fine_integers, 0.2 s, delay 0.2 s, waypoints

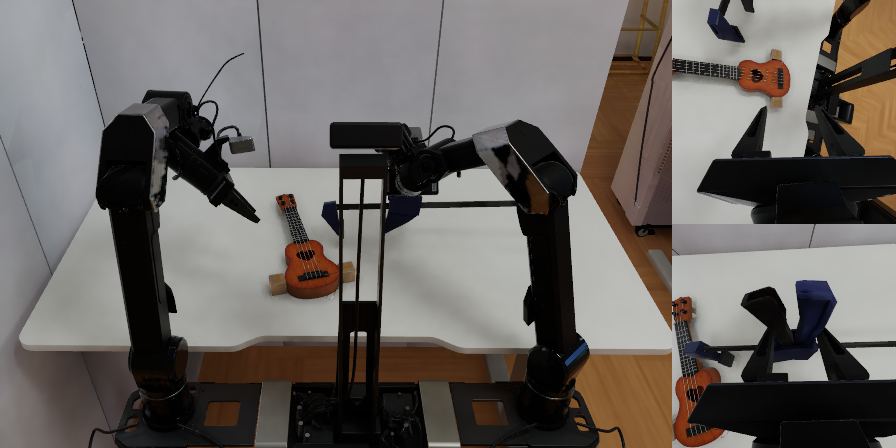R 381 -112 133, 78 -5 -62, -4 -100 4, 52. L 226 189 177, -8 -71 -70, -91 -24 35, 69. Camera -661 37 822, 80 0 -60, 0 -100 0
38111,-11215,13297,27833,-256,13467,5241,22621,18871,17709,19944,-13256,4651,6880

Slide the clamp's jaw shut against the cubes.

34433,-6587,16676,26830,1404,17011,1210,22636,18880,17686,19938,-13283,4717,6986
